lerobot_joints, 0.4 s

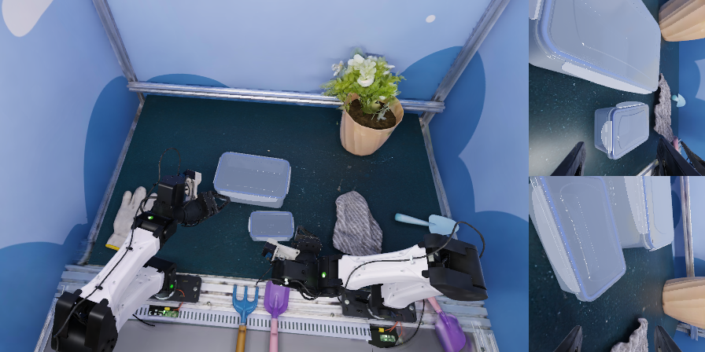R joints 92 77 33 -22 55 -10, 149 -64 106, 83 19 -52, 55 -20 81, 52. L joints -13 44 23 -17 31 -40, 221 165 137, 53 -64 -57, 6 -64 77, 53. Camera -192 21 987, 52 2 -85, 8 -100 2
{"right_j1.pos": 91.6, "right_j2.pos": 76.6, "right_j3.pos": 32.7, "right_j4.pos": -22.2, "right_j5.pos": 55.4, "right_j6.pos": -10.1, "right_grip.pos": 57, "left_j1.pos": -12.9, "left_j2.pos": 44.4, "left_j3.pos": 22.7, "left_j4.pos": -16.9, "left_j5.pos": 30.5, "left_j6.pos": -40.4, "left_grip.pos": 59}

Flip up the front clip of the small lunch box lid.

{"right_j1.pos": 99.6, "right_j2.pos": 95.6, "right_j3.pos": 49.0, "right_j4.pos": -28.9, "right_j5.pos": 57.8, "right_j6.pos": -12.7, "right_grip.pos": 58, "left_j1.pos": -18.5, "left_j2.pos": 40.5, "left_j3.pos": 19.2, "left_j4.pos": -13.9, "left_j5.pos": 33.1, "left_j6.pos": -47.6, "left_grip.pos": 59}
